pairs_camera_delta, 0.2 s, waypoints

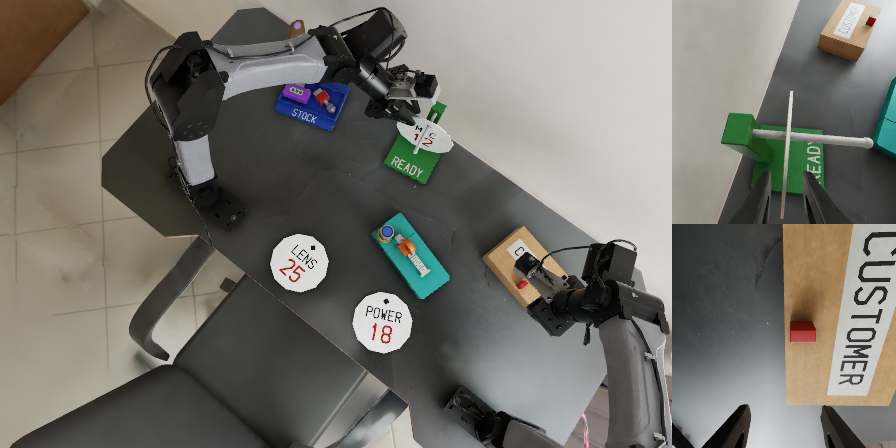R 416 164 842, -1 19 98, 79 -61 12, 50. L 154 -221 849, 72 41 57, -39 91 -16, 24. Camera 952, 0 -19 -98

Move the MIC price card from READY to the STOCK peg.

R: grip=-1 | L: position x=+4 y=+2 z=+25 rotation rx=+0.0 ry=-2.6 rz=-0.4
